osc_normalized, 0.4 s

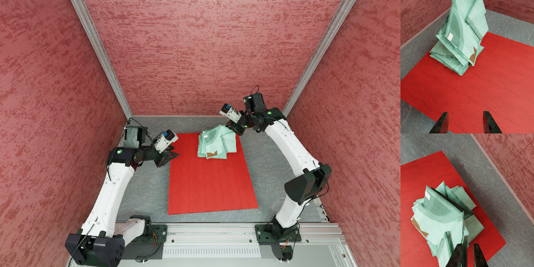R 414 -85 289, 45 52 -73, 85 -49 17, 12. L 267 168 281, 41 -70 -58, -86 -51 1, 40. Camera -118 62 887, 63 -1 -78, -1 -100 1

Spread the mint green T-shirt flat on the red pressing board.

[-0.024, -0.108, 0.340, 0.152, -0.036, -0.245, 1.00, 0.000, 0.000, 0.000, 0.000, 0.000, 0.000, 0.15]
